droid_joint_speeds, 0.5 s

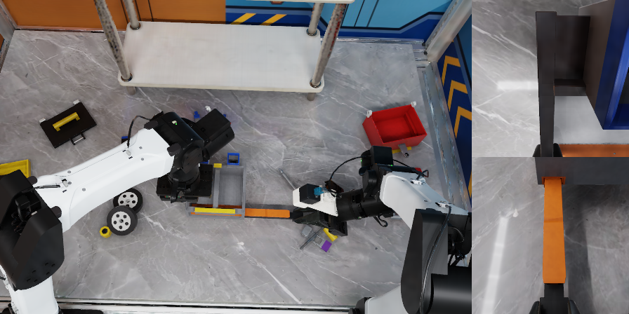R joints -4 93 44 -46 -51 -97, 230 -189 49, 0 78 -63, 100 0 -1, 20. L joints -46 111 90 -70 0 -45, 253 46 86, 0 0 -100, -1 -100 0, 7. Camera -43 -40 890, 43 -1 -90, 2 -100 2

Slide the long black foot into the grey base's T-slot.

[0.04, -0.02, -0.02, 0.05, 0.00, 0.07, 0.93, 0.00, 0.00, 0.00, 0.00, 0.00, 0.00, 1.00]
